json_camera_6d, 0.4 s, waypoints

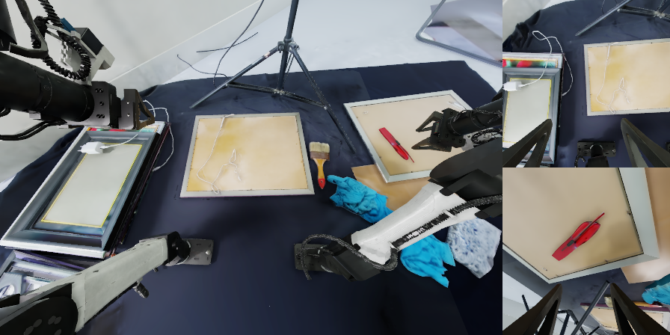R 567 -98 494, -3 18 98, -40 90 -17, 65. L -264 -105 310, 3 -8 100, 100 3 -3, 94. Camera 543, -2 -41 -91
{"right": {"position": [0.567, -0.098, 0.494], "rotation": [0.914, 0.402, -0.047, -0.404, 0.898, -0.175], "gripper": 0.065}, "left": {"position": [-0.264, -0.105, 0.310], "rotation": [0.029, -0.997, -0.077, 0.999, 0.031, -0.028], "gripper": 0.094}}

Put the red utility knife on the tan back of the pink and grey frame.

{"right": {"position": [0.606, -0.092, 0.534], "rotation": [0.528, 0.846, -0.076, -0.847, 0.518, -0.119], "gripper": 0.064}, "left": {"position": [-0.264, -0.105, 0.310], "rotation": [0.029, -0.997, -0.077, 0.999, 0.031, -0.028], "gripper": 0.094}}
